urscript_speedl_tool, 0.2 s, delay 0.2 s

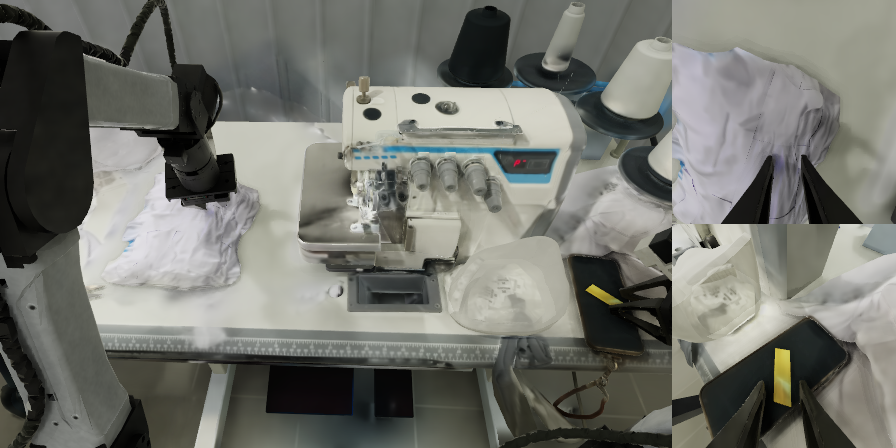R 396 533 322, -55 64 53, 70 1 71, 36. L -209 511 504, -5 95 30, 99 0 17, 30. Camera 560, -1 75 66, 100 1 0

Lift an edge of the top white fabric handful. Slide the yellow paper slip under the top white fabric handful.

speedl(in_tool([0.003, 0.002, -0.001, 0.01, -0.02, -0.02]), a=5) # right
rq_move(231) # right
speedl(in_tool([0.002, -0.004, -0.001, -0.02, 0.00, -0.02]), a=5) # left
rq_move(255) # left
